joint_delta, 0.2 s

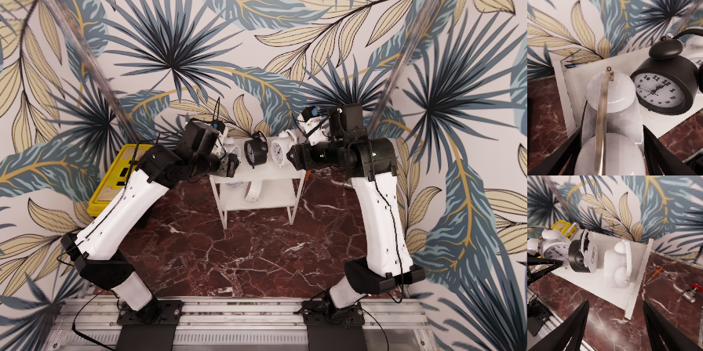R joints 15 91 130 -80 -15 -4, 340 -175 434, 63 44 -64, 47 -87 -13, 68. L joints -41 98 121 -65 -12 -19, 359 46 376, 68 -32 -66, -33 -94 11, 69. Camera -104 -67 889, 62 -1 -78, 0 -100 1

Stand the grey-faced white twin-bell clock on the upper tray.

R500500500500500500501 L500495498514500492501
